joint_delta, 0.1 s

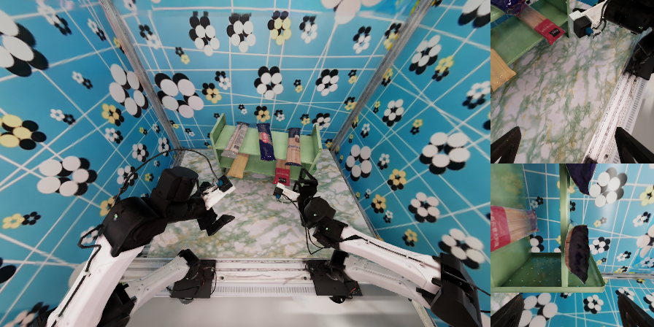R joints 51 59 30 30 54 -91, 296 -159 284, 100 -6 0, 0 0 100, 92. L joints -36 56 87 -78 17 17, 145 138 351, 36 -61 -70, -86 -51 0, 93. Camera -45 66 794, 64 1 -77, 0 -100 -1

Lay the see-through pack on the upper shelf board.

R500499498508502497501 L500500500500500500501
